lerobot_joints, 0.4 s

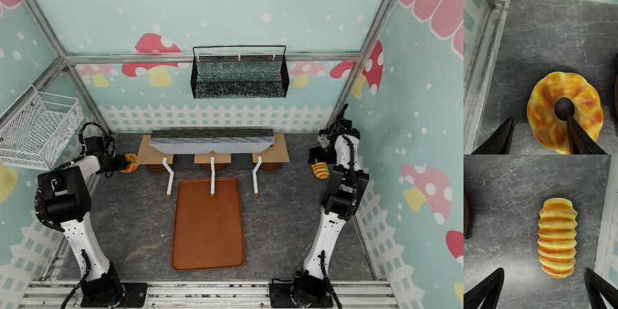R joints -22 135 123 -62 -10 -22, 499 -468 82, 30 5 -95, 4 -100 -4, 91. L joints 17 124 86 -16 7 8, 518 445 34, 57 7 -82, 13 -99 1, 60. Camera -119 -75 894, 63 0 -78, 0 -100 0
{"right_j1.pos": -21.8, "right_j2.pos": 134.9, "right_j3.pos": 123.2, "right_j4.pos": -62.2, "right_j5.pos": -9.8, "right_j6.pos": -21.7, "right_grip.pos": 99, "left_j1.pos": 16.7, "left_j2.pos": 123.6, "left_j3.pos": 85.7, "left_j4.pos": -16.5, "left_j5.pos": 6.8, "left_j6.pos": 8.4, "left_grip.pos": 65}

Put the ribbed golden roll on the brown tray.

{"right_j1.pos": -22.5, "right_j2.pos": 136.0, "right_j3.pos": 125.2, "right_j4.pos": -60.5, "right_j5.pos": -6.0, "right_j6.pos": -24.9, "right_grip.pos": 100, "left_j1.pos": 16.6, "left_j2.pos": 126.4, "left_j3.pos": 87.2, "left_j4.pos": -13.7, "left_j5.pos": 7.1, "left_j6.pos": 8.8, "left_grip.pos": 65}
